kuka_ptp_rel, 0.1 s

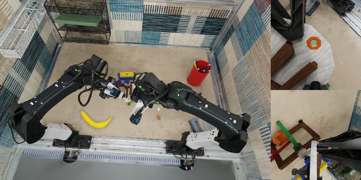R joints 65 71 80 -58 6 -105, 153 -14 289, 34 56 -76, 9 78 62, 7. L joints -34 74 68 -54 45 83, 182 45 246, -10 -79 -61, -81 42 -41, 12. Camera -184 -28 946, 49 1 -87, 6 -100 2

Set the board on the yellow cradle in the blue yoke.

R: PTP_REL {A1 0.27, A2 0.02, A3 0.03, A4 -0.05, A5 0.46, A6 0.41}
R: GRIP(0.0)
L: GRIP(24.9)
